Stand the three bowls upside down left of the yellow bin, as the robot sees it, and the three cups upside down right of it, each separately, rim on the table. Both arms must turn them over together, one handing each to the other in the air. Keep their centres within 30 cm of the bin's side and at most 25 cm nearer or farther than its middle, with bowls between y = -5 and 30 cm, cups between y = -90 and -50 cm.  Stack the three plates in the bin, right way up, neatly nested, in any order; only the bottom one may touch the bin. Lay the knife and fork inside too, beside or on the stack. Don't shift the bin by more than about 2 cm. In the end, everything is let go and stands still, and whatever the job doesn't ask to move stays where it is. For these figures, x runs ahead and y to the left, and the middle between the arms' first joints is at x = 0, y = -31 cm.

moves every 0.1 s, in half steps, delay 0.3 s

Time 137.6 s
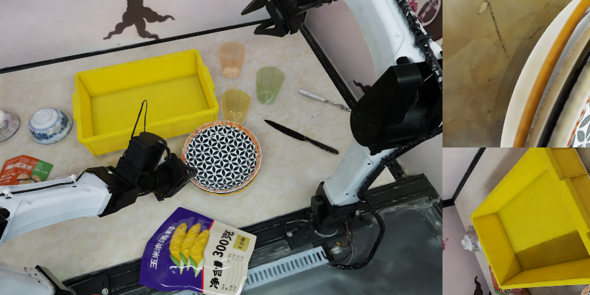C560 R516605393431567527562574474045 L481674330557571541561430537018

L550374544535502462490
L550372544537502462490
L550374546535502462490
L550374546535502462490
L550372544535502462490
L550372546535502462490
L550374546535502462490
L550372544535502462490
L550372544535502462490
L550374546535502462490
L550372546535502462490
L550372546535502462490
L550374544535502462490
L550372544535502462490
L550374546535502462490
L550374546535500462490
L550372546535502462490
L550374546535502462490
L550372546535502462490
L550374544535502462490
L550374544535502462490
L550374546535500462490
L550372546535502462490
L550374546535500462490
L550374546535502462490
L550374546535502462490
L550374544535502462490
L550374544535502462490
L550372546535500462490
L554364547541504461490
L554364547541504461490
L552366547541502461490
L552366547539502461490
L552366547539502461490
L552366547539502461490
L552366547539502461490
L552366547539502461490
L552366547539502461490
L552368547539502461490
L551368549539502463490
L551366551543502462490
L548374552541502463490
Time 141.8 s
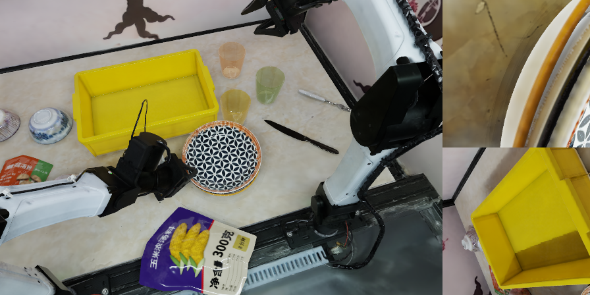C560 R516605393431567527562574474045 L482673330558571541562430536018

L548380552540502465490
L546382552538502465490
L546382552538502465490
L548382552538502465490
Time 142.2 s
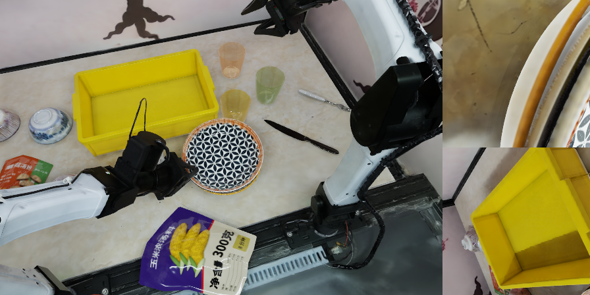C560 R516605393431567527562574474045 L482671330559569542561428534018

L546382552538502465490
L546382552538502465490
L546382552538502465490
L546382552538502465490
L548382552538502465490
L547384550538502465490
L545392549538502467490
L543400549535502468490
L541406548533500469490
L541408548533500469490
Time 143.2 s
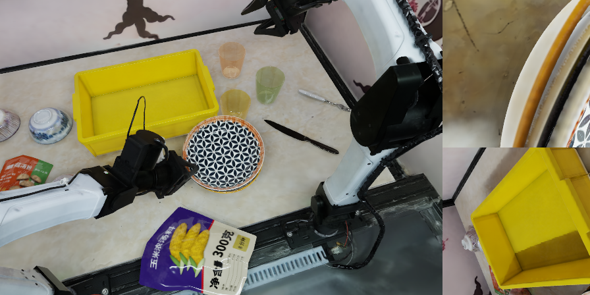C560 R516605393431567527562574474045 L483669330560568543560427532018

L541406548533500469490
L529400532530498471490
L519394515526496472490
L512378503524496471490
L506376493520496470490
L505376495519496474490
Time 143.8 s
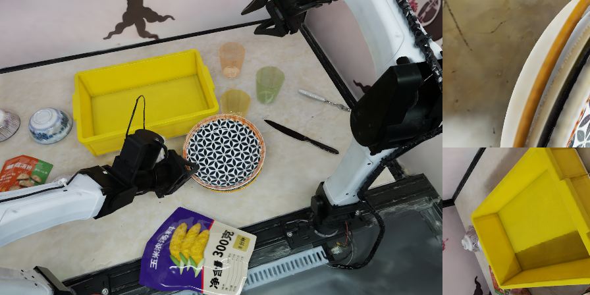C560 R516605393431567527562574474045 L483667330561566543559426532018

L507382498514496477490
L511382505511498482490
L515370514510498484490
L518354527515498483490
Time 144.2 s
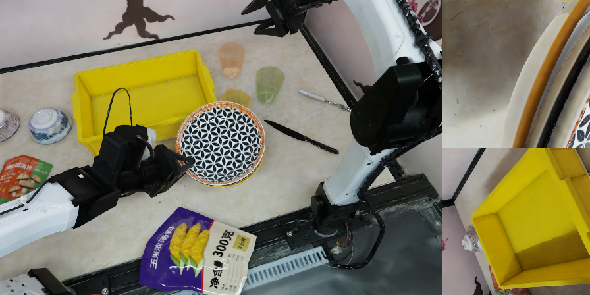C560 R516605393431567527562574474045 L481653327565560547553420529018

L516340535520498480490
L519364536523500477490
L502386556522502479490
L482410576519504484490
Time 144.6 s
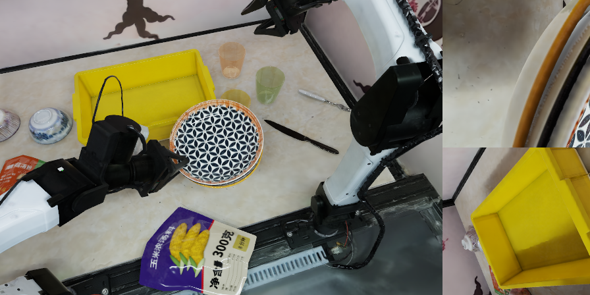C560 R516605393431567527562574474045 L479644324562565543555424534018

L483430572518504488490
L482448584517504490490
L485464589515510491490
L494472579513516491490
